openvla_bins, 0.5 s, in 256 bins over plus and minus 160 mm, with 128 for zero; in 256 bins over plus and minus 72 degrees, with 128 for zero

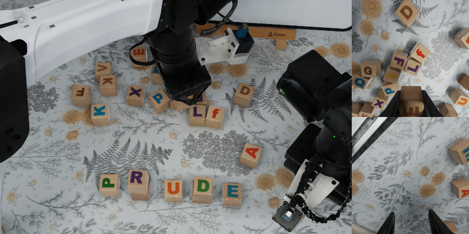R 207 99 674, 2 49 87, -76 -56 34, 48. L 20 -41 748, 16 47 87, 34 80 -49, 29. Camera 724, -2 -49 -87

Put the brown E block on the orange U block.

128 128 128 128 128 128 129 111 207 90 128 142 151 48
